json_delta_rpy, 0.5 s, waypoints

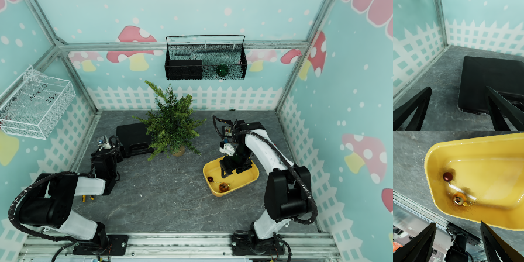R 244 -214 131, -18 23 -96, 39 -88 -28, 72. L 389 343 111, 91 33 -27, 34 -94 0, 91. Camera -124 -66 873, 63 0 -78, 0 -100 0

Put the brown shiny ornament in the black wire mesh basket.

{"right": {"position": {"x": -19.0, "y": 20.0, "z": -96.3}, "rotation": {"roll": -5.8, "pitch": -0.2, "yaw": -2.6}, "grip": 0.82}, "left": {"position": {"x": 0.1, "y": 0.0, "z": 0.2}}}
